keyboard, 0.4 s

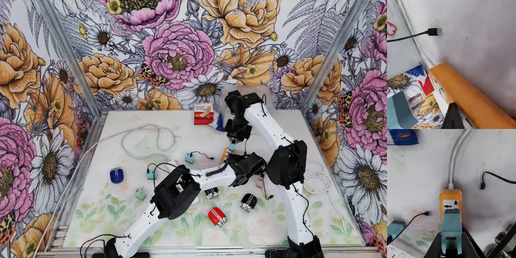R 177 755 577, -3 100 9, 92 7 -38, 26. L 165 838 526, -4 62 78, -23 75 -62, 0. Camera 881, 0 76 65, 100 0 0

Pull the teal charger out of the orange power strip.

R> a1 r1 w1 x26
